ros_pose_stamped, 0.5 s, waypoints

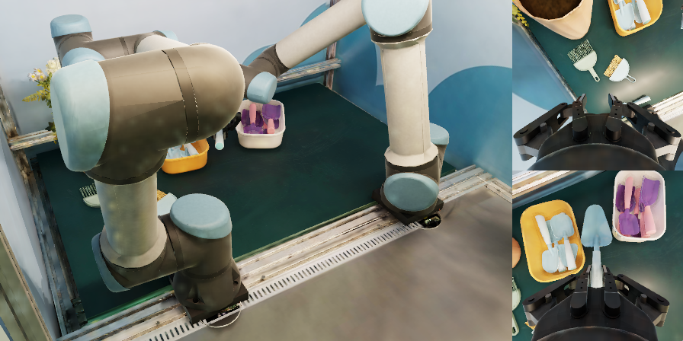R 403 77 132, 30 -16 -94, -44 -90 1, 21. L 331 422 240, 0 0 -100, -50 -87 0, 46. Camera -633 538 830, 70 -40 -59, -49 -87 0
right_pose: {position: {x: 0.4032, y: 0.0766, z: 0.1317}, orientation: {x: 0.959, y: -0.223, z: 0.168, w: 0.042}}
right_gripper: {position: 0.0206}
left_pose: {position: {x: 0.3307, y: 0.4217, z: 0.2401}, orientation: {x: -0.967, y: 0.257, z: -0.002, w: 0.001}}
left_gripper: {position: 0.0460}

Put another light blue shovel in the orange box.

right_pose: {position: {x: 0.5023, y: 0.1470, z: 0.1025}, orientation: {x: 0.980, y: -0.088, z: 0.176, w: 0.014}}
right_gripper: {position: 0.0004}
left_pose: {position: {x: 0.3304, y: 0.4217, z: 0.2398}, orientation: {x: -0.967, y: 0.257, z: -0.002, w: 0.001}}
left_gripper: {position: 0.0462}
